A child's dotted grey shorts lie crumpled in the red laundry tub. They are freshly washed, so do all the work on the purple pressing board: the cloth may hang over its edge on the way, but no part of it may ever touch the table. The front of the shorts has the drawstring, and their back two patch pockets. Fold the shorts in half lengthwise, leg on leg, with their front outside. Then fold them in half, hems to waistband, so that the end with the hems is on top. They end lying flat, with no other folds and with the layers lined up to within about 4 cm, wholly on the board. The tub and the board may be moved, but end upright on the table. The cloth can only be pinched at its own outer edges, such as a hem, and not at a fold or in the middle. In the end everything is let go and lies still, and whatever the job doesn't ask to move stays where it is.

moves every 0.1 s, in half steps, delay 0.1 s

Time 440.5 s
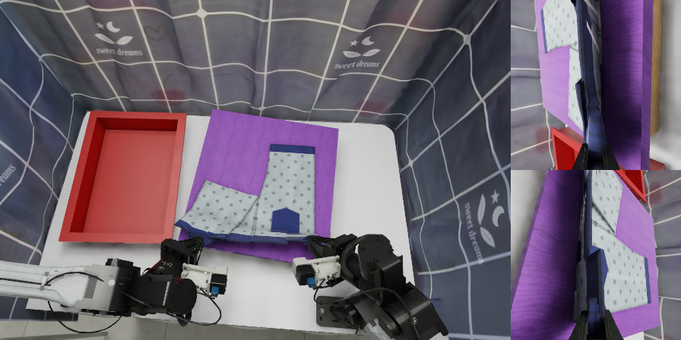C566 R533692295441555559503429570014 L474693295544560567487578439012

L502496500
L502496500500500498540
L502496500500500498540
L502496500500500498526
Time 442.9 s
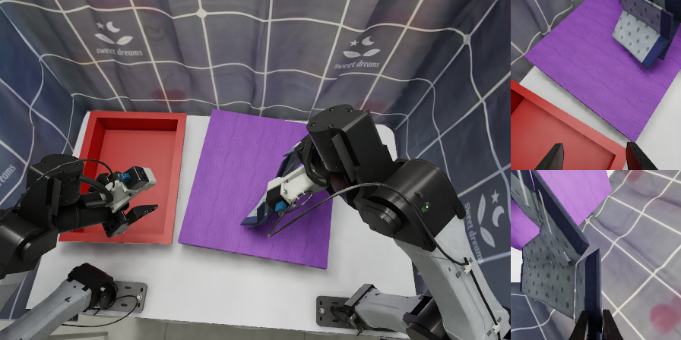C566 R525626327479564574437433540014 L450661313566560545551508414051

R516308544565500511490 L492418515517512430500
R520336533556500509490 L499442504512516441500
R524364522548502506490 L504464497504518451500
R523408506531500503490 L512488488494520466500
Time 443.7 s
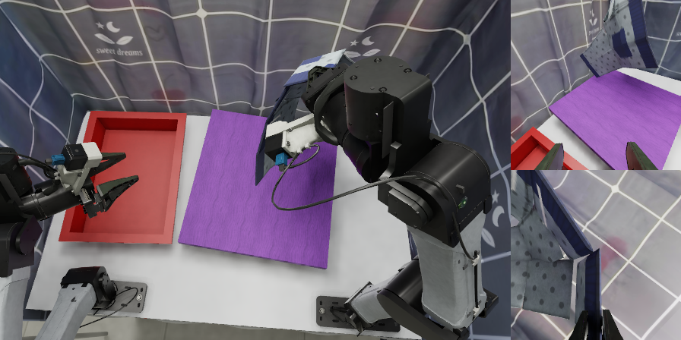C566 R524600336476538589441421517014 L446646318581526552553505415051

R522462484513500504490 L507518493488508492500
R522462484511500506490 L505516495491506493500
R517464483511500506490 L504512497493504495500
R514472486509500507490 L502504500
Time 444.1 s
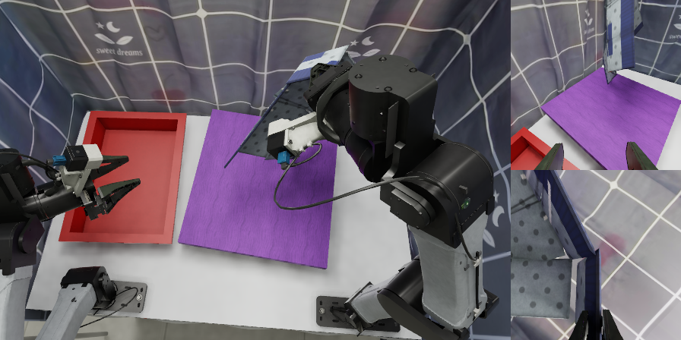C566 R525598336476535591441421515014 L447648317584525549550500414051

R507484491
hold
R495510505
R493510507
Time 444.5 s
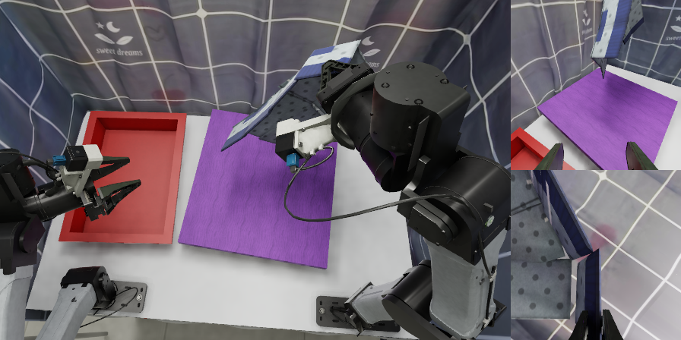C566 R527594333475530592443419511014 L447648317584525548550499413051

R493512507
R493510507
R493512507
R495510507
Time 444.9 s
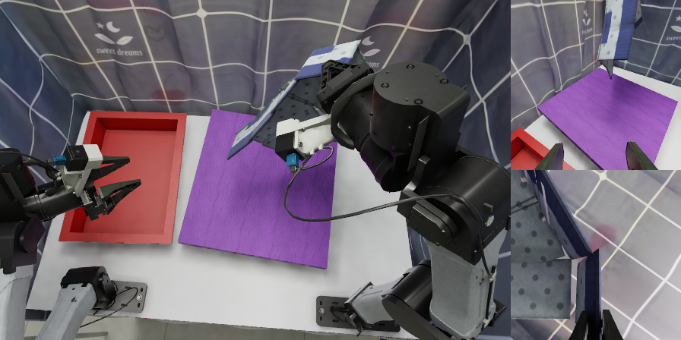C566 R527594334475530592443419511014 L447648317584525548550499413051

R495510505
R497506505
R496504503
hold
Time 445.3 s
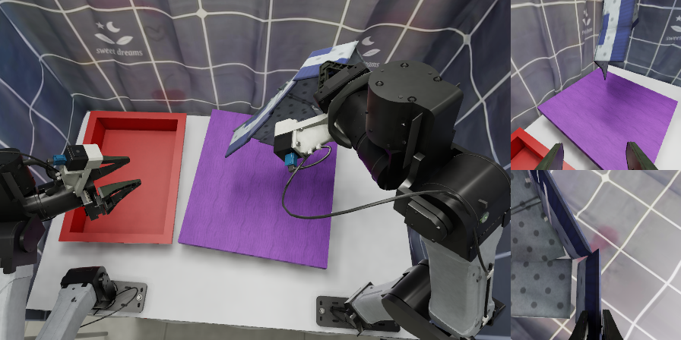C566 R526595334475532592442419512014 L447648317584525548550499413051

hold
hold
hold
hold
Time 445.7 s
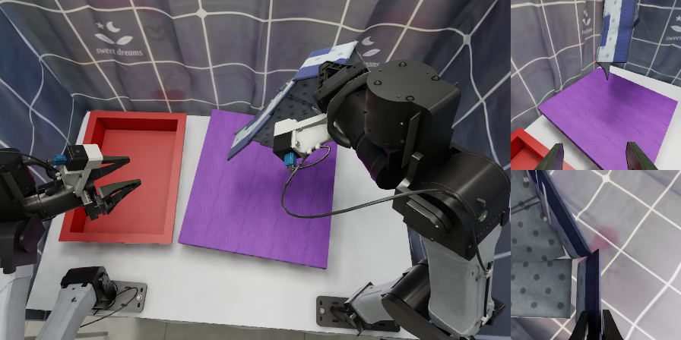C566 R526596334475532592442419513013 L447648317584525548550499413051

hold
hold
hold
hold
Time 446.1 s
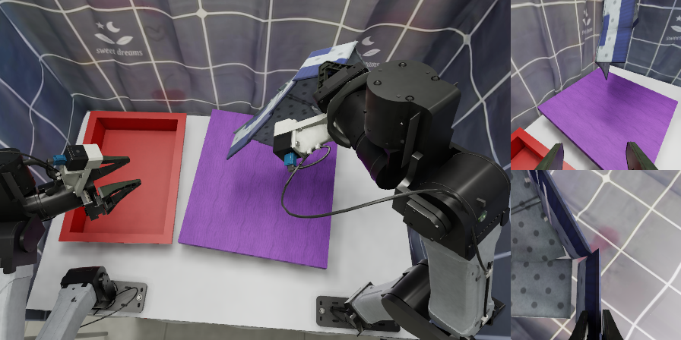C566 R526596334475532592442419513013 L447648317584525548550499413051

hold
hold
hold
hold
hold
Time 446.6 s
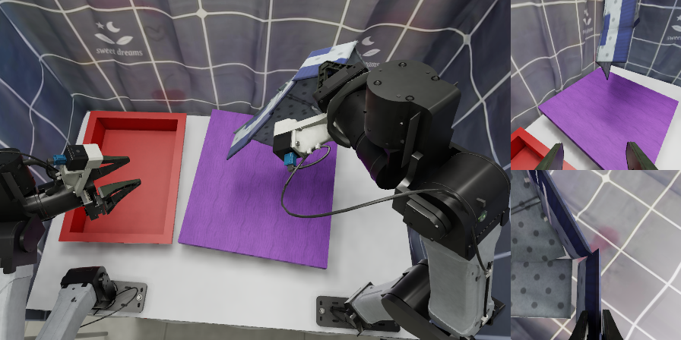C566 R526596334475532592442419513013 L447648317584525549550499414051

hold
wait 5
L518516521511498514522
L534532545521496527522
L564538564531488537510
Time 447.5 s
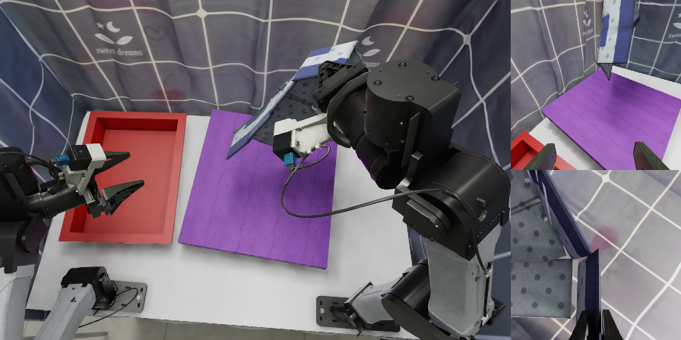C566 R526596334475532592442419513013 L451648320584525548547509412072

L580538578540476542500
L594520561546464535500
L594508543553452526500
L583490510551444512500
